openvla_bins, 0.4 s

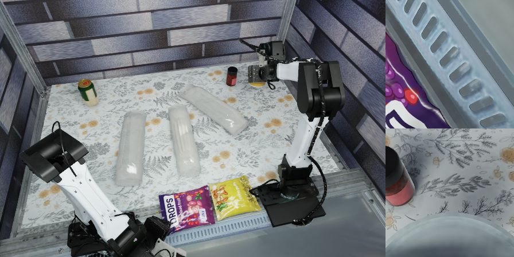R 274 -224 1127, -8 -12 99, 99 -7 7, 74. L -87 308 813, 39 8 92, -46 88 12, 50. Camera 851, 0 -65 -76

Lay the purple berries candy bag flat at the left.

127 129 128 128 128 128 164 128 128 128 128 128 128 135
